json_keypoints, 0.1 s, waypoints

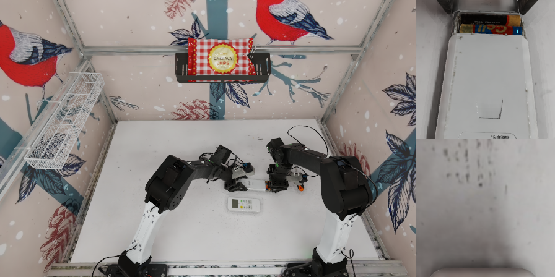R 337 -221 13, 0 0 -100, -100 7 0, 54. L 347 -96 14, -8 -80 -59, -100 8 2, 56. Camera -126 70 885, 64 -1 -77, -1 -100 0
{"right": {"points": [337.1, -221.8, 133.0, 374.3, -224.0, 13.0, 300.0, -218.4, 13.0]}, "left": {"points": [356.4, 0.6, 84.7, 309.2, -92.6, 14.7, 384.5, -98.8, 12.9]}}

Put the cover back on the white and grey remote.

{"right": {"points": [335.3, -217.1, 161.8, 369.8, -218.7, 41.8, 301.0, -213.8, 41.8]}, "left": {"points": [356.9, -0.3, 85.2, 316.4, -93.7, 14.5, 378.7, -98.7, 13.0]}}
